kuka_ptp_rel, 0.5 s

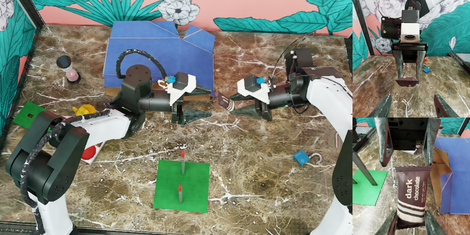R joints 7 112 82 -50 -63 -81, 367 -112 157, -3 90 -44, 100 4 1, 35. L joints -27 113 59 44 61 9, 356 -36 186, 4 -100 -8, -100 -4 0, 60. Camera -3 3 873, 41 5 -91, 6 -100 -2

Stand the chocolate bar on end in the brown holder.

R: PTP_REL {A1 0.01, A2 -0.16, A3 -0.22, A4 0.29, A5 0.07, A6 0.00}
R: GRIP(20.0)
L: PTP_REL {A1 -3.36, A2 4.72, A3 6.13, A4 2.48, A5 -3.28, A6 -1.12}
L: GRIP(60.3)
